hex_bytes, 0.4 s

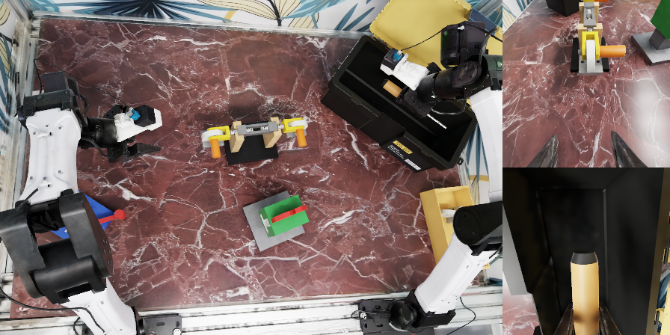R 483 695 362, 0 96 28, 62 -22 76, 21. L -79 749 248, 80 57 17, 20 2 -98, 51. Camera 857, 17 96 24, 98 -17 0

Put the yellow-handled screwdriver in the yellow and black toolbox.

7A18BD8968077FB809FFF80080080080080080076F
